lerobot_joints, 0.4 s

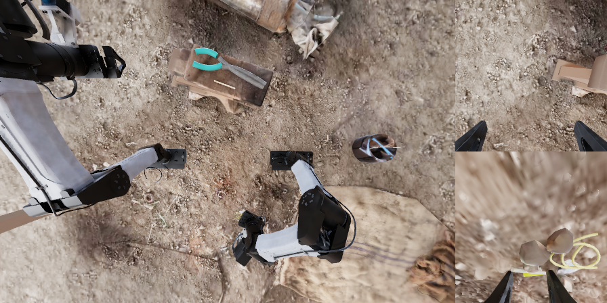R joints 145 113 72 -50 -1 -9, -280 -107 6, 1 -4 -100, 44 90 -3, 39. L joints 14 75 93 -81 6 12, 272 350 304, 45 1 -89, 2 -100 0, 94. Camera 47 7 718, -3 0 -100, 2 -100 0
{"right_j1.pos": 144.7, "right_j2.pos": 113.2, "right_j3.pos": 71.8, "right_j4.pos": -50.4, "right_j5.pos": -1.1, "right_j6.pos": -9.1, "right_grip.pos": 41, "left_j1.pos": 14.1, "left_j2.pos": 74.9, "left_j3.pos": 92.9, "left_j4.pos": -81.4, "left_j5.pos": 6.2, "left_j6.pos": 11.6, "left_grip.pos": 100}

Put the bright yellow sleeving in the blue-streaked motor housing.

{"right_j1.pos": 144.6, "right_j2.pos": 113.4, "right_j3.pos": 71.5, "right_j4.pos": -49.9, "right_j5.pos": -1.0, "right_j6.pos": -9.0, "right_grip.pos": 0, "left_j1.pos": 14.1, "left_j2.pos": 74.9, "left_j3.pos": 92.9, "left_j4.pos": -81.4, "left_j5.pos": 6.2, "left_j6.pos": 11.6, "left_grip.pos": 100}
